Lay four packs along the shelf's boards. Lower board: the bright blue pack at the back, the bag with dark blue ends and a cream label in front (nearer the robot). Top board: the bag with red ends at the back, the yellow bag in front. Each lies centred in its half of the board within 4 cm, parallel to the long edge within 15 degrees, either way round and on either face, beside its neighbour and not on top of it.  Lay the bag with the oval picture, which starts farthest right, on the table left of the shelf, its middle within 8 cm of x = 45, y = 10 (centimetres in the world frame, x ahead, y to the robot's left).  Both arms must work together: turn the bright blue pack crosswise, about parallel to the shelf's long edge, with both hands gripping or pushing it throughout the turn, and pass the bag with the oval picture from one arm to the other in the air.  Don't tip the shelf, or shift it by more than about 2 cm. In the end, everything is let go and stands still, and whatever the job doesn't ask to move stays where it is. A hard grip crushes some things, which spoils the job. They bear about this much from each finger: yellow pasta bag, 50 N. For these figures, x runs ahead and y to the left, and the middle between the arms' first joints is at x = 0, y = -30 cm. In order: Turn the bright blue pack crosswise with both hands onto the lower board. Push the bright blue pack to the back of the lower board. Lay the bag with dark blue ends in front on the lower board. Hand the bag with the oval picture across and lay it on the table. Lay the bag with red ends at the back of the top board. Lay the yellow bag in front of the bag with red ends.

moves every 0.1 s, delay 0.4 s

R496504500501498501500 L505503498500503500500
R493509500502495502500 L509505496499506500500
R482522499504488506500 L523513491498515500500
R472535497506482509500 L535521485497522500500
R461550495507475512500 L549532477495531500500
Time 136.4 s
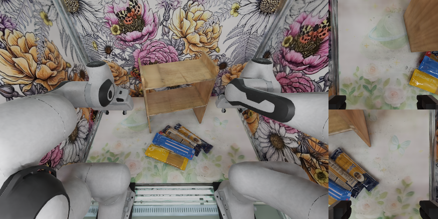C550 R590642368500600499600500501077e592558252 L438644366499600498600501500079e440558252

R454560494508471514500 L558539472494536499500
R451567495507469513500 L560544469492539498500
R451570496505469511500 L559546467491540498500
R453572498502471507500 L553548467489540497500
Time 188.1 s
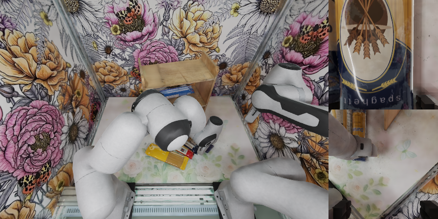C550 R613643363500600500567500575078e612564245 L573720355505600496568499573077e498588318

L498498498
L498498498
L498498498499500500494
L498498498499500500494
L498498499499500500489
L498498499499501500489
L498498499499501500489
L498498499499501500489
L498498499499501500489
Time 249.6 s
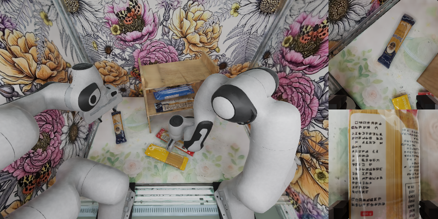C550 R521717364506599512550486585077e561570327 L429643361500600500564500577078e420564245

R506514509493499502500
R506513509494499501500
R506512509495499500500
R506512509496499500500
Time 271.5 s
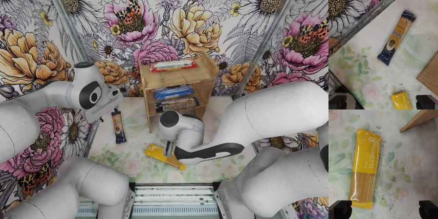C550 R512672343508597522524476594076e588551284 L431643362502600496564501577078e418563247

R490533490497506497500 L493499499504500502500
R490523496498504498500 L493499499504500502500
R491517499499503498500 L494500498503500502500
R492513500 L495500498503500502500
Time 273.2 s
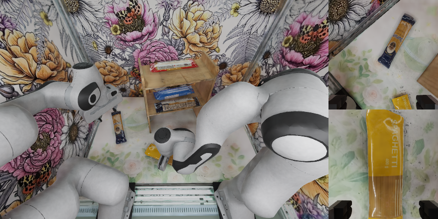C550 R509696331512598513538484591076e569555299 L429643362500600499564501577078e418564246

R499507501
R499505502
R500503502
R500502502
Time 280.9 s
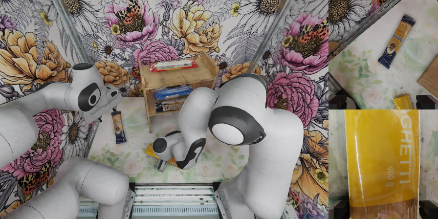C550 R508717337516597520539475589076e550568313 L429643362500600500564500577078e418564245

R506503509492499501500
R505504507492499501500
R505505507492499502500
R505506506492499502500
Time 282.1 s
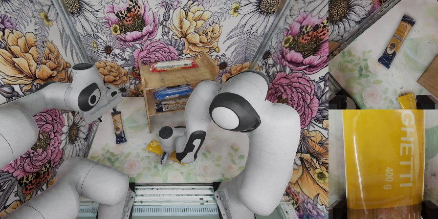C550 R510719344510599506539490592078e555570322 L429643362500600500564500577078e418564245

R505509501496499500500
R505509501496499500500
R505509501496499500500
R505509501496499500500
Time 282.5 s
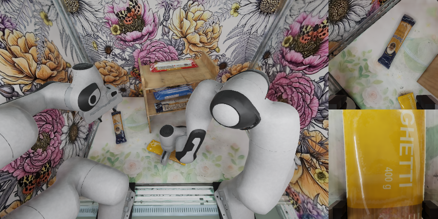C550 R510719344508600504539493592078e556570324 L429643362500600500564500577078e418564245

R505509501496499500500
R505509501496499500500
R505509501496499500500
R505509501496499500500
R505509501496499500500
R505509501496499500494
R505509501496499500494
R505509501496499500494
R505508501496499500488
R505508501496499500494
R505508501496499500494
R505502501497499500494
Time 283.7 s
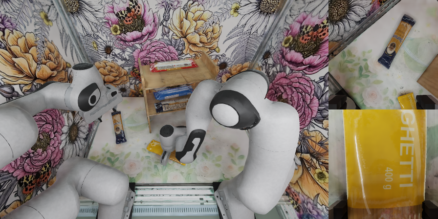C550 R510719344508600504539493592077e556570324 L429643362500600500564500577078e418564245

R504496501497499500504
R503482501498499500500
R502467501500499499500
R504448502505497500500
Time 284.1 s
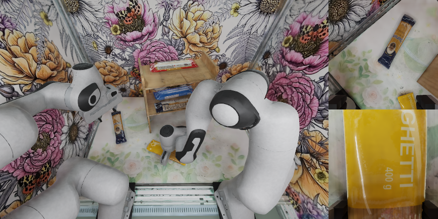C550 R510719344508600503539494592076e556570324 L429643362500600500564500577078e418564245

R507429503511495500500
R513412505515493501500
R517425503513494501504
R522421502514493501500
R527420503513492501500
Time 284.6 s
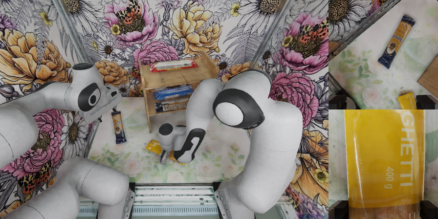C550 R508716344507600503539494592075e559568322 L429643362500600500564500577078e418564245

R528414506512490501500
R526431505510492500500
R527428506509491501500
R527427505508491501500
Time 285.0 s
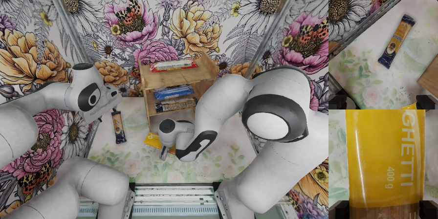C550 R508697346504599516535484592074e569558307 L429643362500600500564500577078e418564245

R528420508506489502500
R529414511505488502500
R525433505504491502500
R525434505502491503500
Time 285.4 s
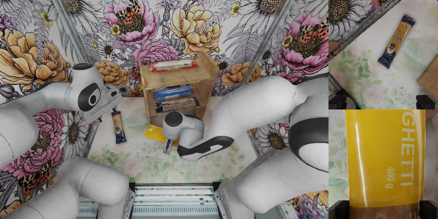C550 R512679350501597524528477593074e582552290 L429643362500600500564500577078e418564245

R523434505501490503500
R524428510499487502500
R523420515499486503500
R522416518498486503500
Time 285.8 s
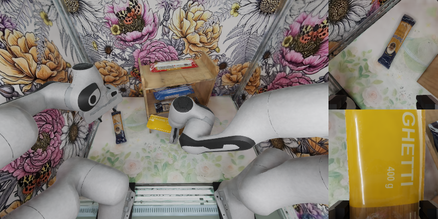C550 R516660355497596528521473594074e595551278 L429643362500600500564500577078e418564245

R520416519497486503500
R518419521495485502500
R515421523494484502500
R512425528493484500500
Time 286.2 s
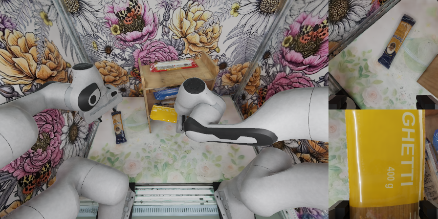C550 R522641361493596528512472595074e607554271 L429643362500600500564500577078e418564245

R508428533492484499500
R501437542490484495500
R494446551489485492500
R485465554489487489500
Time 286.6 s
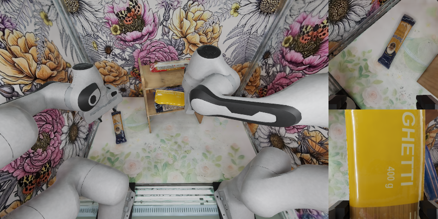C550 R527621370490596525503475597074e612555270 L429643362500600500564500577078e418564245

R478480554490489488500
R475491547491491488500
R478499537492492491500
R483501528494493495500
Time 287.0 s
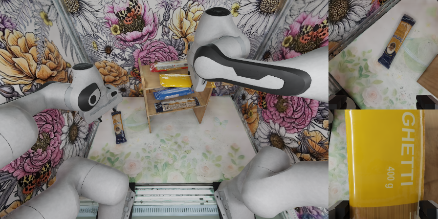C550 R532601383493598517489482598074e608553278 L429643362500600500564500577078e418564245

R490498518495494499500
R495496511496495501500
R498494505496495503500
R499493502496495503500
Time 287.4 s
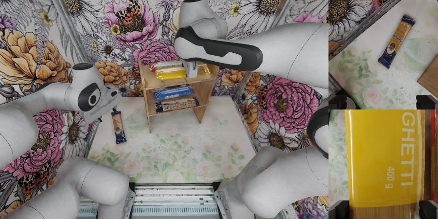C550 R526601398505599511483490598074e592551292 L429643362500600500564500577078e418564245

R498494501496495504500
R498494501497495504500
R498495502497495504500
R497495503497496504500
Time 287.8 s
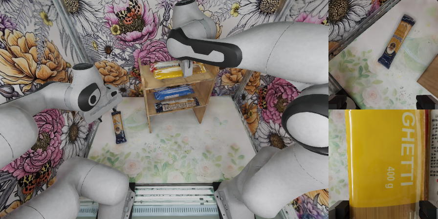C550 R524604404509599510482492598074e586552298 L429643362500600500564500577078e418564245

R497495503497496504500
R497493502498496504500
R498492500498495504500
R498490499498495505500
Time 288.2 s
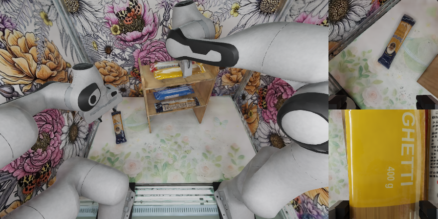C550 R524606406509599509482493598074e584553299 L429643362500600500564500577078e418564245

R499489498498495505500
R500489497498495505500
R500489497498496504500
R500489497498496504500
